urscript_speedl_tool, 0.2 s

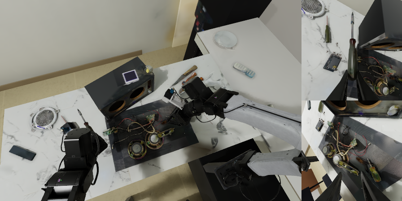R 91 620 192, -60 79 -8, 47 43 77, 45. L -220 582 97, -20 81 56, 77 -22 60, 20. Camera 720, 0 91 41, 100 0 0

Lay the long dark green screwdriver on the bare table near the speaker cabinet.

speedl(in_tool([-0.041, 0.042, -0.001, 0.00, -0.04, -0.37]), a=5) # right
rq_move(148) # right
speedl(in_tool([0.082, 0.014, 0.087, 0.12, 0.04, -0.03]), a=5) # left
rq_move(255) # left
